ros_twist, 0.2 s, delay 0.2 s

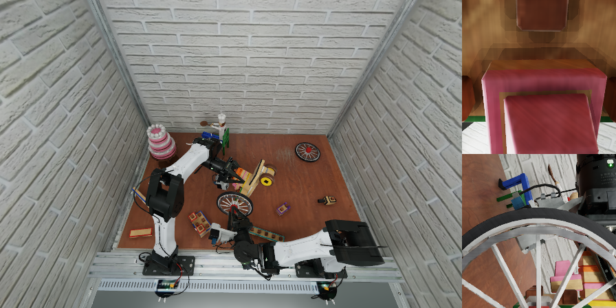R 158 53 185, 95 31 -9, 19 -30 94, 27. L 278 14 232, -40 -90 -19, 91 -35 -25, 31. Camera -115 67 889, 62 0 -79, 1 -100 1

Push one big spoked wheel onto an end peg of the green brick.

right_twist: {linear: {x: 0.004, y: -0.009, z: 0.009}, angular: {x: -0.05, y: 0.07, z: -0.13}}
right_gripper: {position: 0.000}
left_twist: {linear: {x: 0.000, y: 0.000, z: 0.000}, angular: {x: 0.00, y: 0.00, z: 0.00}}
left_gripper: {position: 0.000}
